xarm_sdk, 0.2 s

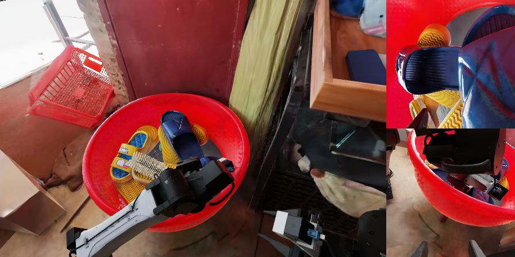R 94 -170 443, 50 75 -43, 87 -42 27, 43. L 299 -14 348, 83 3 -56, -53 -29 -80, 54. Camera -41 -33 874, 69 3 -72, 0 -100 -3
right.set_servo_cartesian([94.4, -170.4, 442.6, 147.3, -59.5, 93.1])
right.set_gripper_position(384)
left.set_servo_cartesian([299.0, -14.3, 347.6, -124.8, -12.9, -79.3])
left.set_gripper_position(484)

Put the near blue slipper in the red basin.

right.set_servo_cartesian([94.5, -170.3, 442.6, 147.2, -59.5, 93.1])
right.set_gripper_position(387)
left.set_servo_cartesian([291.6, -10.8, 358.4, -124.0, -15.0, -79.0])
left.set_gripper_position(494)
